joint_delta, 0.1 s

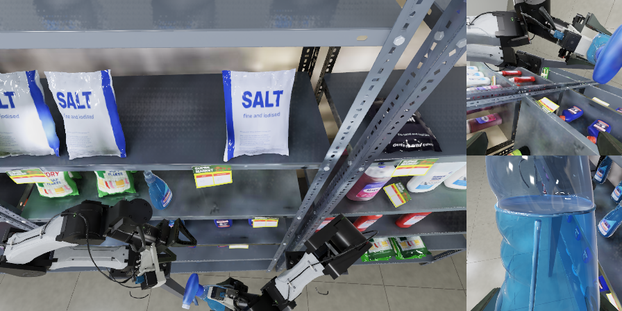R joints 124 93 29 20 38 31, -108 35 417, 20 82 -54, 97 -24 -1, 72. L joints -82 41 65 -67 15 83, -17 114 657, -16 -74 -65, -21 67 -71, 92. Camera -192 -24 1358, 55 0 -83, -2 -100 -1

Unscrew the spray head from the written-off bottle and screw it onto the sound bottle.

R505495515501541512460 L349581549414403466500
